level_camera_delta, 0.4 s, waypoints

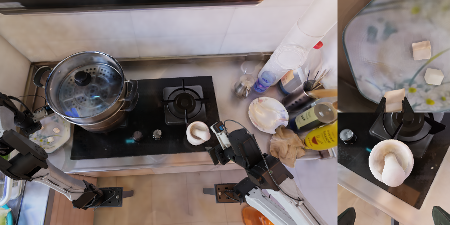R 193 731 166, -33 80 50, 83 0 55, 89. L -609 848 268, -8 99 7, 65 10 -76, 18. Camera 924, 0 93 37, 100 0 0

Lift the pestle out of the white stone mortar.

R487541526490485494501 L512495476498502498498
